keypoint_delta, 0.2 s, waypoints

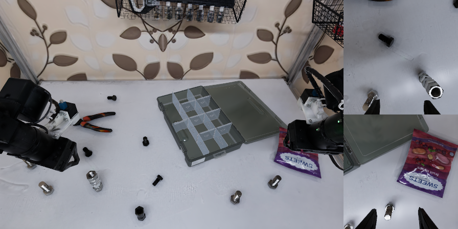R 324 429 295, 5 91 40, 99 0 -11, 50. L -262 443 261, 10 95 29, 96 -1 -28, 51. Camera 571, 0 74 68, 100 0 0

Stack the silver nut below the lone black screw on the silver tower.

R500500500504500500495500501 L486492501498495525485494511
